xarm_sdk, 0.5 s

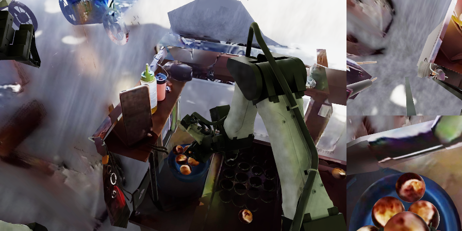R 418 -71 -152, 43 55 -71, 78 -62 -1, 37. L 269 269 304, 47 0 -88, -2 -100 -1, 92. Camera -130 -11 542, 72 -1 -70, -4 -100 -3
right.set_servo_cartesian([418.5, -71.4, -151.9, -179.1, -44.6, 50.8])
right.set_gripper_position(343)
left.set_servo_cartesian([268.5, 268.9, 304.0, -179.4, -27.8, -1.3])
left.set_gripper_position(850)

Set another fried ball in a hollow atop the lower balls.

right.set_servo_cartesian([435.9, -50.3, -169.1, -178.9, -43.9, 49.8])
right.set_gripper_position(332)
left.set_servo_cartesian([268.7, 268.9, 304.2, -179.4, -27.9, -1.3])
